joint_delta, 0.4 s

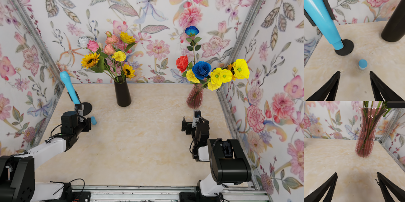R joints 0 90 18 57 0 -3, 385 -307 96, 96 -1 -27, 1 -100 5, 93. L joints -4 77 33 10 -8 1, 377 302 105, 83 9 -55, 4 -99 -10, 65. Camera -136 -82 870, 65 1 -76, 0 -100 0

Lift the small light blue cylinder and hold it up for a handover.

L501541566386560487501
